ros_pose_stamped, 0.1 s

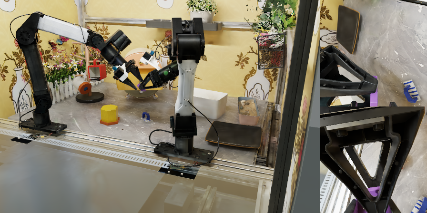R 180 -74 185, -23 83 -51, 96 12 -24, 35. L 180 -50 194, 5 -71 -71, -27 67 -69, 35. Camera -887 -568 528, 87 34 -34, 37 -93 0
right_pose: {position: {x: 0.1803, y: -0.0742, z: 0.1852}, orientation: {x: -0.616, y: -0.611, z: -0.242, w: 0.434}}
right_gripper: {position: 0.0351}
left_pose: {position: {x: 0.1801, y: -0.0497, z: 0.1935}, orientation: {x: 0.135, y: -0.913, z: 0.383, w: 0.028}}
left_gripper: {position: 0.0349}

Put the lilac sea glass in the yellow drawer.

right_gripper: {position: 0.0282}
left_pose: {position: {x: 0.1800, y: -0.0500, z: 0.1925}, orientation: {x: 0.134, y: -0.914, z: 0.383, w: 0.028}}
left_gripper: {position: 0.0000}
